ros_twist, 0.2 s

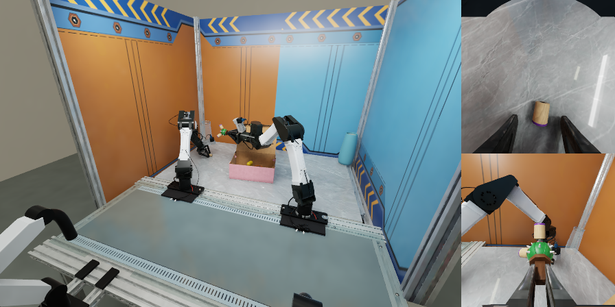R 320 172 242, 18 98 5, 97 -19 17, 14. L 444 386 17, 24 -56 -79, -94 -34 -4, 58. Camera -828 -270 634, 86 33 -39, 36 -93 0

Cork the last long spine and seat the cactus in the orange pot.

right_twist: {linear: {x: 0.000, y: 0.000, z: 0.000}, angular: {x: 0.00, y: 0.00, z: 0.00}}
right_gripper: {position: 0.000}
left_twist: {linear: {x: 0.000, y: 0.000, z: 0.000}, angular: {x: 0.00, y: 0.00, z: 0.00}}
left_gripper: {position: 0.058}
